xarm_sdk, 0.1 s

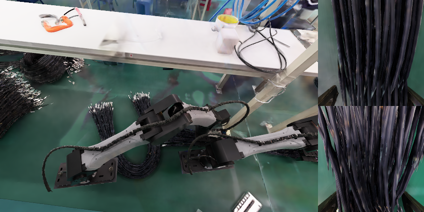R 18 -784 24, -4 -16 -99, -98 22 0, 93. L 135 -280 27, -2 -12 -99, -98 21 -1, 93. Camera -80 -1 706, 54 -10 -84, -11 -99 5
right.set_servo_cartesian([18.2, -783.8, 23.7, 179.9, -9.2, -102.7])
right.set_gripper_position(850)
left.set_servo_cartesian([134.6, -279.6, 27.0, -179.6, -7.1, -101.9])
left.set_gripper_position(850)

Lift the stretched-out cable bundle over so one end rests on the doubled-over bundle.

right.set_servo_cartesian([17.5, -780.7, 5.5, 179.9, -9.2, -102.8])
left.set_servo_cartesian([133.1, -274.4, 9.7, -179.9, -6.5, -101.9])
